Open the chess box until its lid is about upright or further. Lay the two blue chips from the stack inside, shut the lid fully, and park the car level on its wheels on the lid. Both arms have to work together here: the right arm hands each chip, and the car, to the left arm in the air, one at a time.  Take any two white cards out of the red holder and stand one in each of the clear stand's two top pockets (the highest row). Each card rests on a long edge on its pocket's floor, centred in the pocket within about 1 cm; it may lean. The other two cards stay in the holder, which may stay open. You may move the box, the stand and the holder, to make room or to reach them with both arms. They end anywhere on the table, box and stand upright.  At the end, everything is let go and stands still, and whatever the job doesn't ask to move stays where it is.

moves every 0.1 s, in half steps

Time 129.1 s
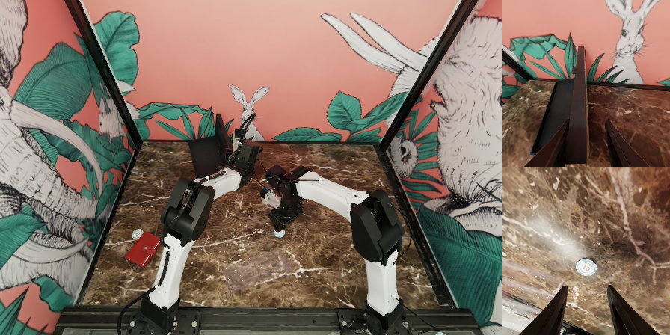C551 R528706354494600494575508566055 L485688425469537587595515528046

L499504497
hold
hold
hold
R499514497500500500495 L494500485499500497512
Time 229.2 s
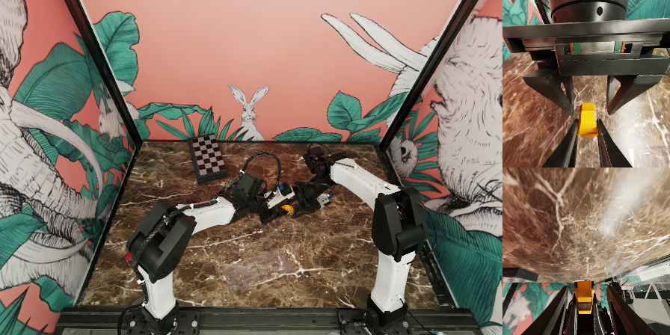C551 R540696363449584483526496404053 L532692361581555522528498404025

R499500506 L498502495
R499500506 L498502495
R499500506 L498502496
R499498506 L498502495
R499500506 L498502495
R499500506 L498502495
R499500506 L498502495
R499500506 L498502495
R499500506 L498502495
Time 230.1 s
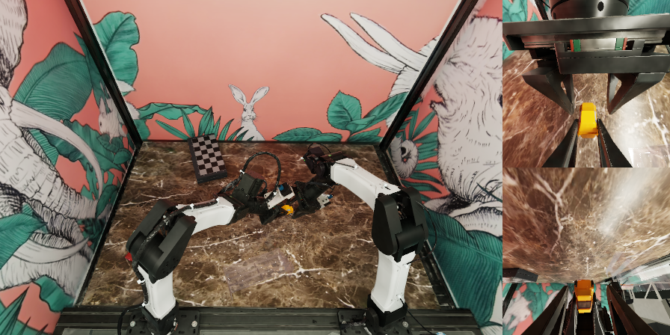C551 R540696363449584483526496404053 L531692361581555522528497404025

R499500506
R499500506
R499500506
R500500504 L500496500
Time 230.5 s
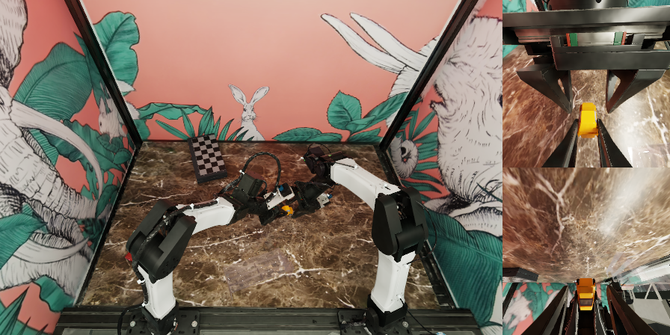C551 R540696363449584483526497404053 L531693361580555521528497404025

L500496500
L500496500
R525494509 L501496498
R551488515 L502496501
R563484515502494497500 L502494501
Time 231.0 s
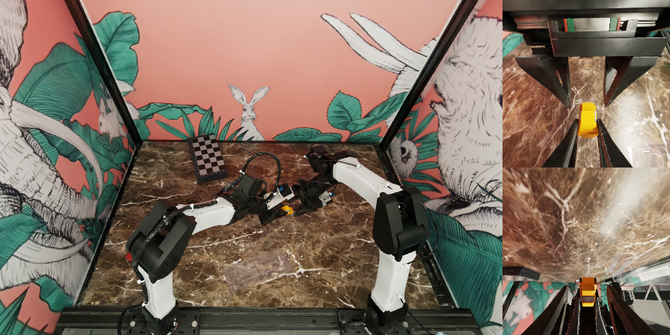C551 R543694365448584485526499403053 L531693361580556521528497404025

R567482508503488495500 L502494501
R547488494505472487500 L477482496
R536496486507460479500 L453470494
R526502483510456474500 L432468510503490495500
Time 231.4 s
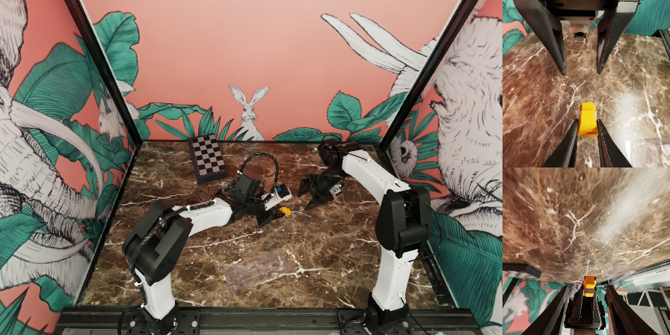C551 R550691368453587485535503407053 L527692359580556522529496404025

R525504480511454472500 L424468537507478492500
R522504481507462476500 L442482538506478494500
R525502484507464476500 L450486548507474492500
R526504487507464476500 L446484559508466491500
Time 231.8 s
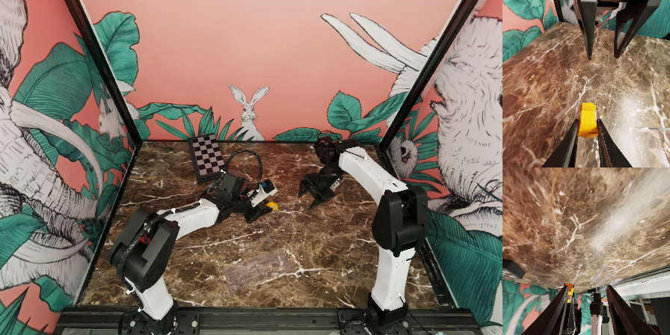C551 R551689368464592484552505415053 L517691363578555530539496408025

R524504486507466476500 L447480562510466490500
R521502487507466476500 L441474572513462489500
R523502488509464475500 L441472577513460489500
R522502489508468477500 L445474570513462489500
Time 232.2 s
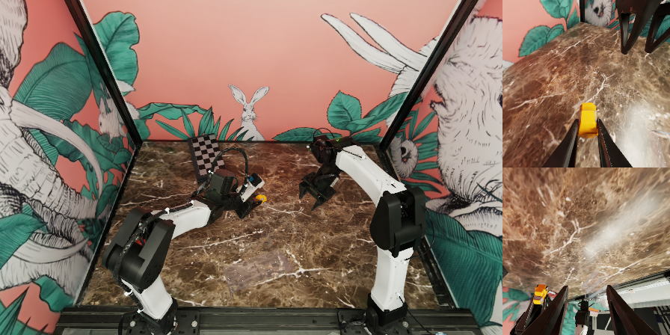C551 R552688367475595484566505425053 L508691371572553544554496416025

R522500489508466477500 L441474572513460489500
R522496489511464476500 L435472574513458489500
R518496492510466478500 L440470570514462492500
R518494489511464476495 L436472572514460492500
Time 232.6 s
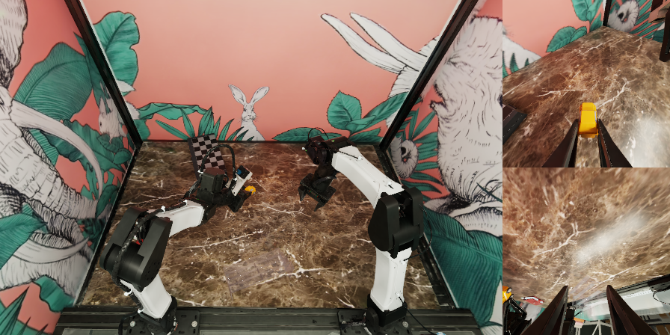C551 R553688366484598485576502435053 L500691379566550556567496426025

R518490492514464476495 L434476573514458492500
R517488494515468478492 L439482567512462491500
R517486494518464485492 L433488570512458491500
R517484494519460490493 L428494574512456491500
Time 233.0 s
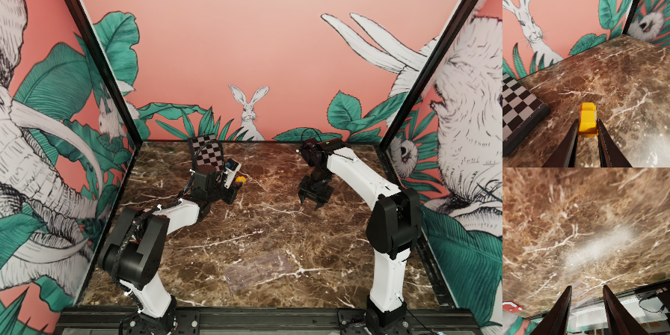C551 R553689366494599488585499448043 L491688387556546569578497438025

R516484493519466495500 L439500564508462493500
R511482497523460497500 L436504565510458494500
R505486498524456498500 L436500565514452496500
R504488498526448499500 L427500572516446495500
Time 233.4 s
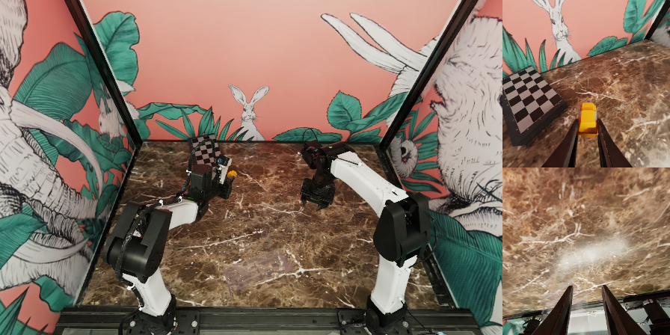C551 R553688364496600495594502467041 L482690395541543580589497455025

R502488501528446500500 L418500576518442496500
R501486503530444501500 L413498577521440496500
R500486504531444502500 L412494579522438494500
R496488502531444502500 L413484582524438495500
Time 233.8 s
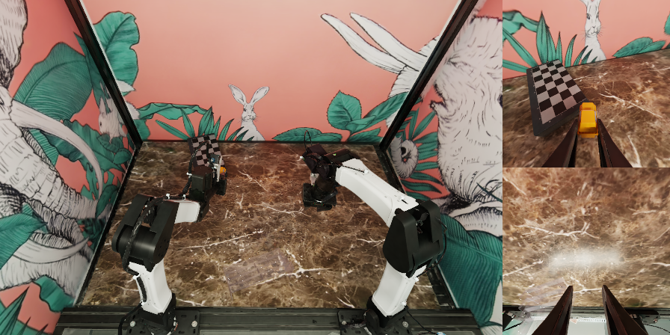C551 R553687362495600503599506489041 L474694401522541589597499476025

R494488503531444502500 L413476584526438494500
R493488505531444502500 L415478581528438495500
R492488507531446502500 L419486574526442494500
R493488508524460502500 L437488554521456496500
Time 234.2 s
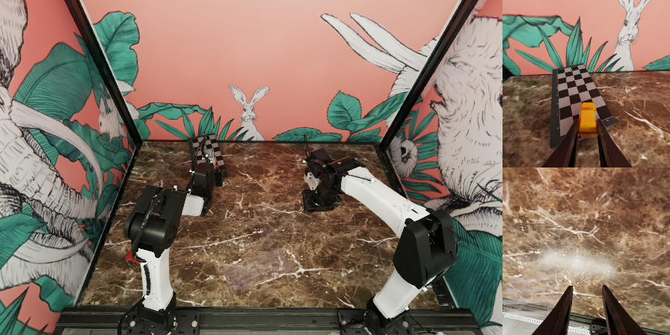C551 R551687360491599512598507516041 L465696411499534594600500501025

R492488507526460503500 L450496548518470496500
R490488506524460502500 L461500545515480497500
R490490501521464503500 L470502541514486496500
R489486503521466503500 L478508536511488497500
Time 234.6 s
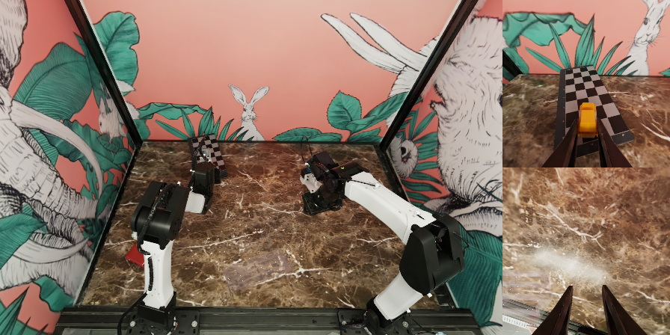C551 R551687360488598518594505534041 L460699416490531594599500510025

R489488503519470504500 L481504533511490497500
R488488500518472505500 L484502532511492497500
R488488500515476506500 L483502530511492497500
R488488500515478506500 L482502529511492497500
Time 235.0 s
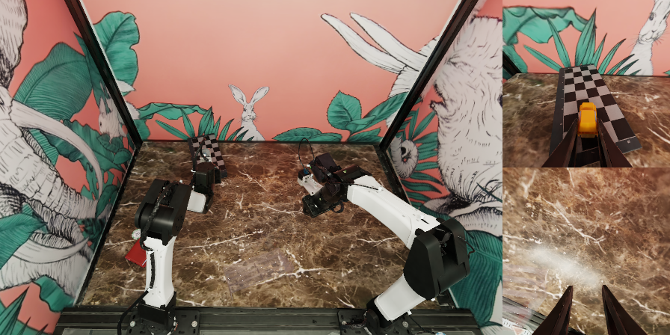C551 R550686359485596522588503547041 L460702418489531595599500511025

R490488501513484505500 L484496525511492497500
R489490499517474507500 L485492522509494496500
R488490498521462507500 L486488517508494498500
R484488496524452507500 L487488518509494496500
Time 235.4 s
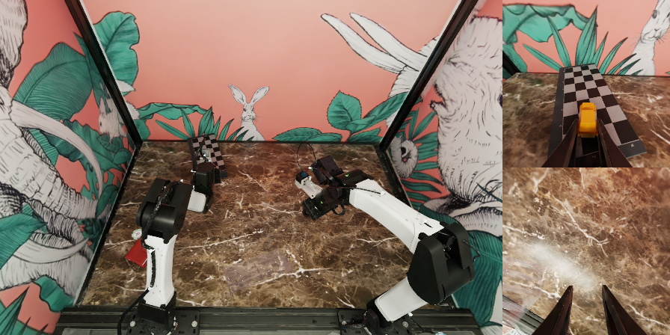C551 R549687357481595524582502558041 L459702419489531595599500512025

R482484499527448509500 L487488518508494498500
R485484503523460508500 L487488518508494498500
R489486503517474507500 L488490516508494498500
R492486507512486507500 L487490515508494498500
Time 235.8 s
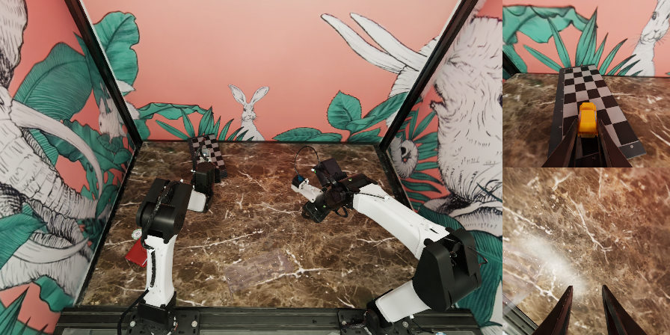C551 R547686356475593526570499572041 L459702419489530595599500512025

R494490503509492505500 L487492515508494498500
R496490502507496504500 L487492515508494498500
R497492501507498504500 L487492515508494498500
R497492501506498506500 L487492515508494498500
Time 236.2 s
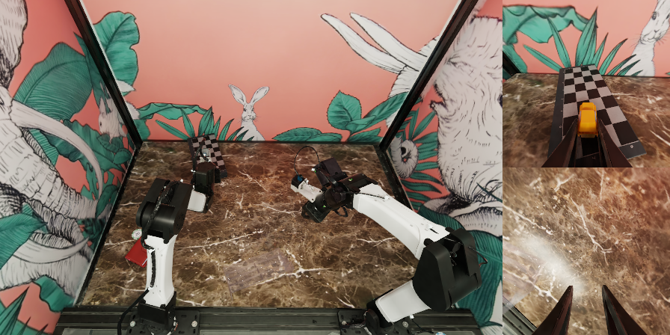C551 R547686356474593527569498573041 L459702419489530595599500512025

R497492501506498506500 L487492515508494498500
R496490502506498506500 L488492514506494497500
R496488502506500506500 L491494508505496498500
R496490502506500506500 L495496504
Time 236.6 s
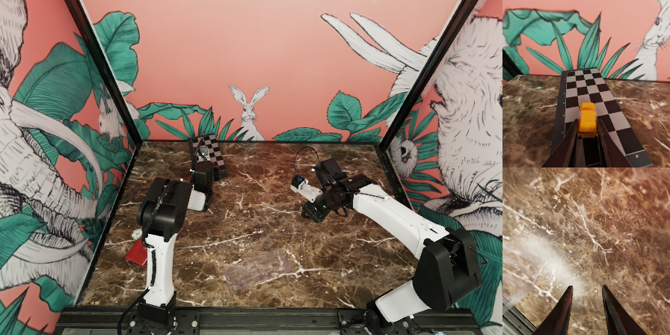C551 R547686356474593527568498573041 L458701421488528595599498513025

R496490502506500506500
R496490502506500506500
R497490501506500506500
R497490501504500505500
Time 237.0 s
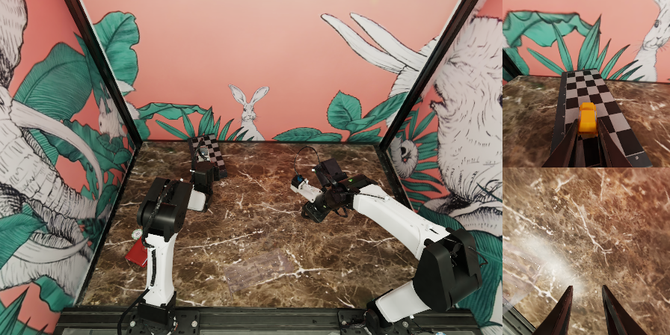C551 R547686356473592527568498573041 L458701421487527595599498514025

R497490501505500503500
R498492503
R498492503
R499492502
R499492502
R499492502 L500504500
R498492503 L500510500
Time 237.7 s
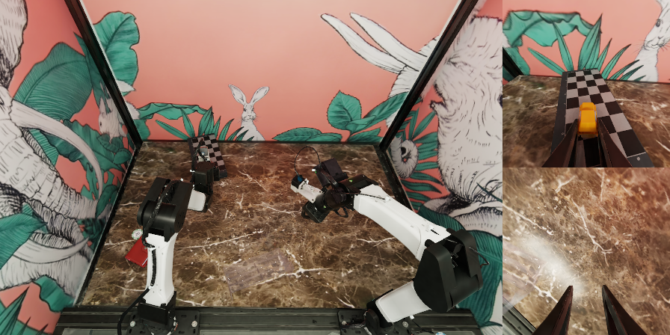C551 R547686356473592528568498573041 L458701421487527595599498514025

R499492502 L500516500
R499492502 L500520500
R499496502 L500518500
L500516500
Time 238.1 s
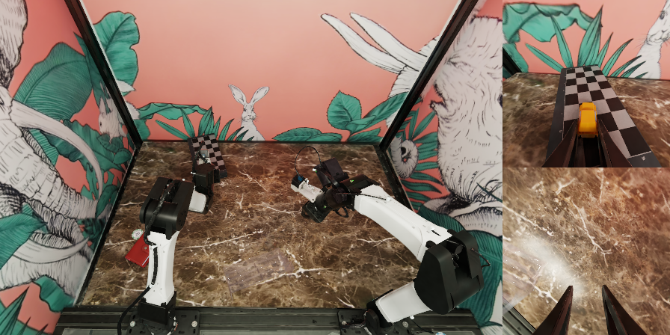C551 R547685356473592528568498573041 L458704421487527595599498514025

L501514498
L501514498
L501510498
L501508498
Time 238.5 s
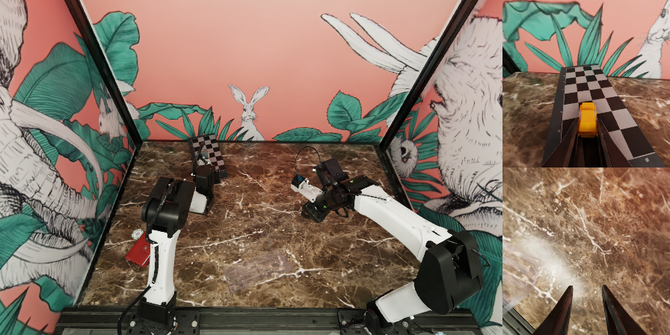C551 R547685357473592529568497573041 L458706422487526596599498514025

L501508498
L499508497
L500508496
L500508496
L500508496
L500508496
L500508496
L500508496
L500508496
L500508496
L499508497
